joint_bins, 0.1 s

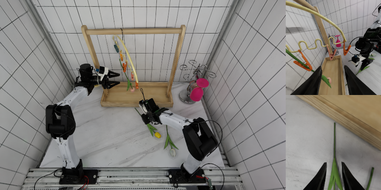R joints 34 96 60 -21 0 0, 343 -76 76, 45 30 -84, 56 -83 0, 33. L joints -6 116 96 10 78 25, 470 96 318, 9 -100 -1, -96 -9 -27, 53. Camera -134 -53 879, 64 0 -76, -1 -100 0

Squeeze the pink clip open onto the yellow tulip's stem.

128 134 126 136 128 128 86 128 128 128 128 128 128 148
